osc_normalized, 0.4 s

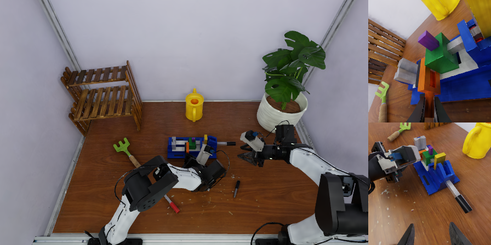R 336 -188 127, 34 76 -56, 91 -41 -1, 44. L 364 36 45, 87 35 -35, -1 -70 -71, 12. Camera -108 43 882, 63 1 -78, 0 -100 -1

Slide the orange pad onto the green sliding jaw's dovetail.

[0.000, 0.000, 0.000, 0.000, 0.000, 0.000, 0.03, 0.002, 0.000, -0.003, 0.000, 0.000, 0.000, 0.81]
